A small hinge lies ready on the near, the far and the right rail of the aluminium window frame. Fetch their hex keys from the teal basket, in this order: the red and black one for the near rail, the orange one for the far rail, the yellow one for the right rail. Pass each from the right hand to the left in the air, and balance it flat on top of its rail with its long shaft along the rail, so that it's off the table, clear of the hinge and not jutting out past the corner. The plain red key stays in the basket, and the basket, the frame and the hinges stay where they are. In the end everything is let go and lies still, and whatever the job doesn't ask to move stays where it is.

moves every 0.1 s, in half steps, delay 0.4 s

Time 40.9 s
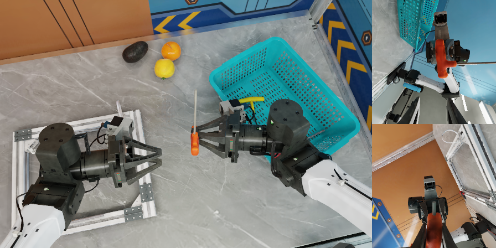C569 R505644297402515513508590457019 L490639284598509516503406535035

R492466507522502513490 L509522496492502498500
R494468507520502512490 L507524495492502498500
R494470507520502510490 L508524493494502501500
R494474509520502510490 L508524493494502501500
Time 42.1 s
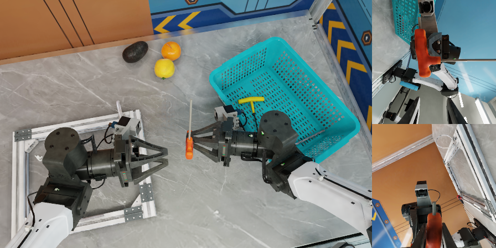C569 R503651297402513514506591459019 L493640284599507514501407537035

R497466505515500507490
R497474505511500506490
R497480503507500504490
R497484503505500503490
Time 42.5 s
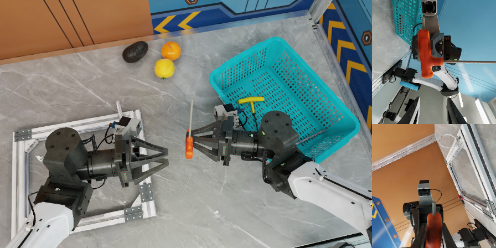C569 R503649298402511515504592462019 L493640284599507514501407537035

R500490502
R500494500
hold
hold
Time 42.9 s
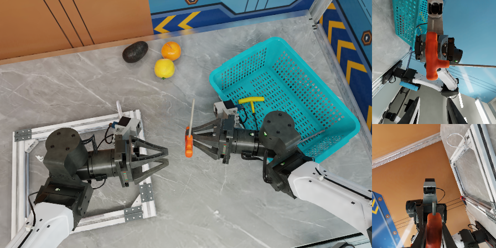C569 R503646298401508515502594466019 L493640284599507514501407537035

L505502505
L512504511502500500500
L527506516
L535504520504500501500
L536496522506500499500
L530488523509498498500
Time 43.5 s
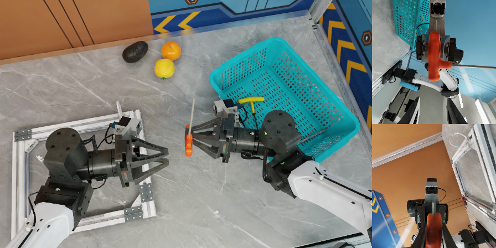C569 R503646298401507515502594467019 L494641284599507514501407537035

L522486523509498498500
L518486520508498500500
L517486518508498500500
L517486516506498499500
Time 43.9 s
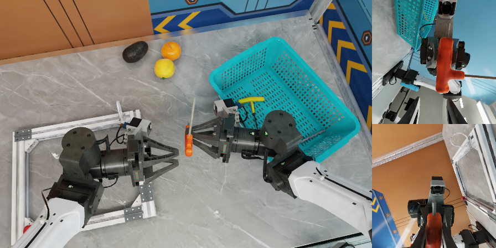C569 R503645298401507515502594467019 L499644285599508512502408538035

L519490514
L515490515
L516490514
L510490512
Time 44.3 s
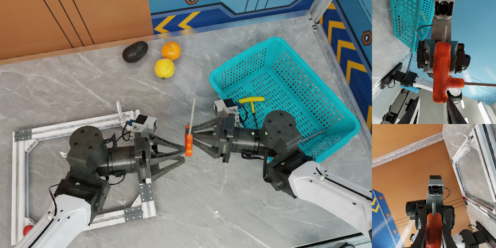C569 R503646298401507515502594467019 L502643286599508513502407537035

L504490511
L502490511
L502490511
L502490511
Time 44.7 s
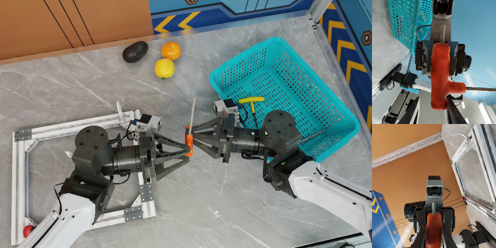C569 R503646298401508515502594466019 L504643287599508513502407537035

L502490509
L501494506
L500498502502500498464
L500500500502500500464
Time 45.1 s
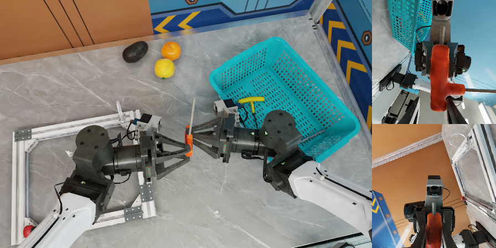C569 R503646298401508515502594466019 L504643287599507513502407536035

L500500500500500500480
L500500500500500500480
L500500500500500500480
hold
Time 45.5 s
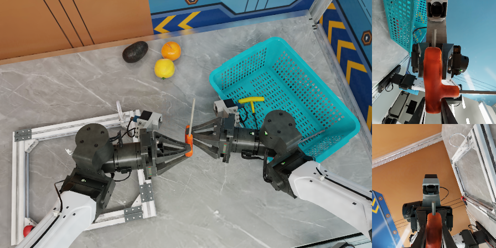C569 R503646298402508515502594466019 L504642288599507514502406535020

hold
hold
hold
R500500500500500500518
R500500500500500500518
R500500500500500500515
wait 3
R504502501
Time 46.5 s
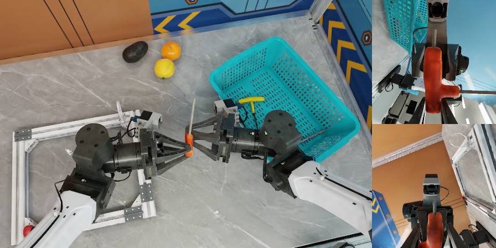C569 R503646298401507515502594467036 L504642288599507514502406535020

R506502499
R524502503 L498500500
R544504505 L494500499
R566510516495502495500 L476498497
R582520526492504490500 L458498493502500500490
R568524518490502488500 L457500491
R552534517483502482495 L438498485503502505490
R543536521478504477495 L426494474507504508490
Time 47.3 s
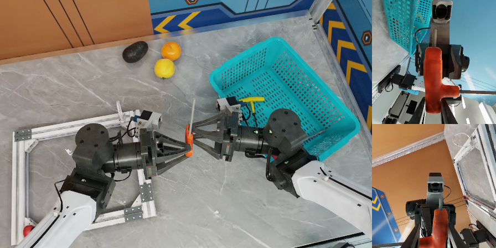C569 R507643300401506516501595468036 L504642288599507514502406534020

R538530524476506477500 L423488469509506508490
R540530531473510472500 L416488470513506517490
R539538529470512467500 L418490470513508525490
R534542524470512469500 L431492469511510525490
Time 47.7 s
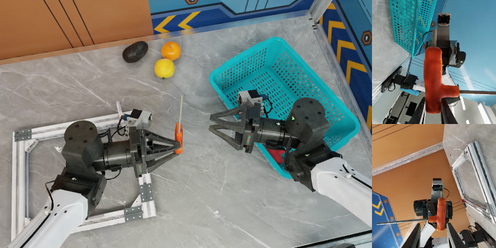C569 R517644305403512520504593464031 L496643290598509516503406535020

R539550527467516464500 L425502460508508530490
R543556530463518462500 L417512458506508538490
R537554526466516466500 L433524459499506533490
R539562529464516466500 L428532464496504536490
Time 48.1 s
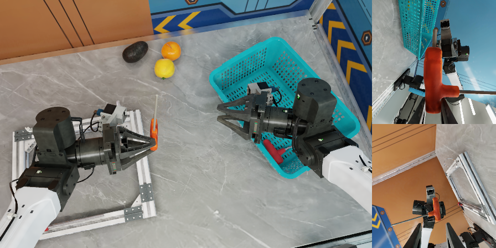C569 R521642311406524524512590457031 L483640292597517519512404526020

R543574528459518463500 L425532466496504538490
R540568525462516465500 L438520473498504530490
R542564525463518463500 L433516480501502533490
R544566526461518463500 L428518485498500536490
